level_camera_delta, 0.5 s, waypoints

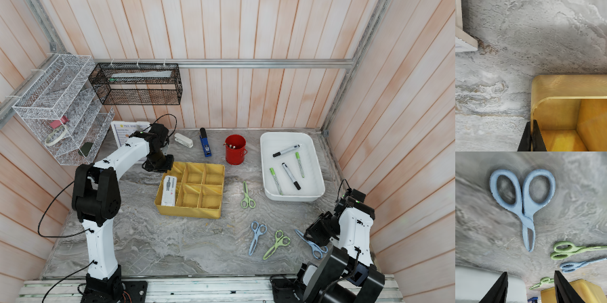R 291 803 295, -26 95 19, -76 -8 -65, 49. L -267 804 559, 3 98 19, 100 -1 -8, 3. Camera 878, 0 77 64, 100 0 0

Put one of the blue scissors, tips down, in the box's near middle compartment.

R517547484498493499499 L499504494498501502497
